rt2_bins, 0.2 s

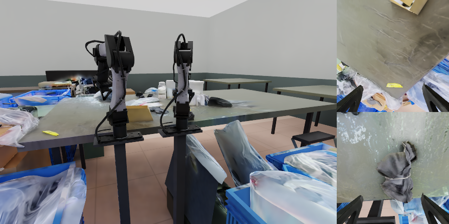R 260 -281 116, 11 1 -99, -11 -99 -3, 92. L 254 233 194, 35 17 -92, -84 -37 -39, 92. Camera -816 211 344, 91 -33 -25, -34 -94 0

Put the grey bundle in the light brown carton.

0 128 127 124 128 130 128 0 128 132 128 128 129 131 0
